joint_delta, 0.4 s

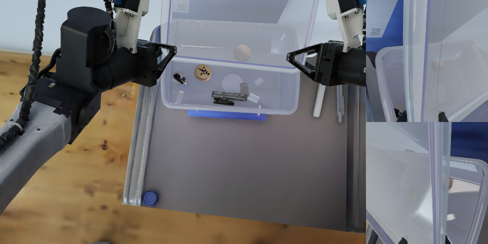R joints -14 105 77 -44 -51 -16, 408 -199 138, 37 70 -61, 33 -71 -62, 29. L joints -16 94 56 0 27 -19, 407 38 140, 55 -63 -55, -35 -77 53, 26. Camera 132 -10 744, 23 1 -97, 6 -100 0

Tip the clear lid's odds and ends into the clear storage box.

R511584621264566500486 L506527590248544432489
